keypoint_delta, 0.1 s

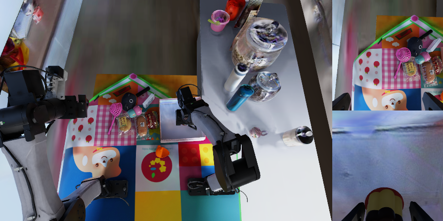R 105 865 258, 1 99 16, 100 -1 1, 59. L -298 580 226, 1 87 50, 100 -2 2, 92. Camera 889, 1 94 33, 100 -1 0

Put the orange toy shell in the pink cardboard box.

R500466498494499502503500502
